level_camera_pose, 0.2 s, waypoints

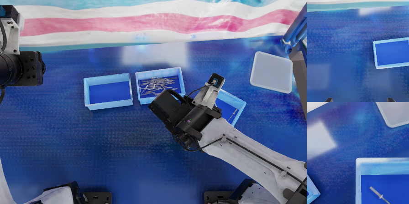R 136 723 263, 40 68 62, 85 -1 -53, 3. L -275 540 279, -1 88 47, 100 1 1, 51. Camera 851, -1 94 35, 100 1 0
R534681316540568562585499447003 L431635320499588547600501501051

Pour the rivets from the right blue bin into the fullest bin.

R519678315511574566596510473000 L431635320499588547600501501052
